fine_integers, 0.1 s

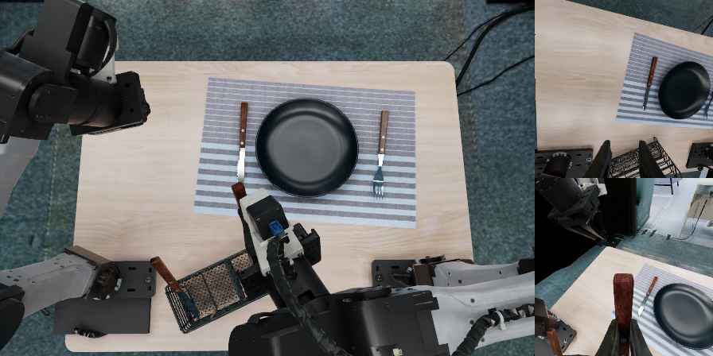R 88 21 325, 77 47 -43, 48 -87 -9, 12. L 248 189 271, 26 -19 -95, 13 -96 23, 26. Camera 26 6 858, 20 -1 -98, 0 -100 1
8783,2130,32481,-23502,-5291,-14346,1239,24784,18896,27086,28944,2285,3670,2630

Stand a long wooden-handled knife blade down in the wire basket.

7890,1514,27737,-23609,-5453,-14356,0,24807,18890,27096,28938,2280,3689,2700
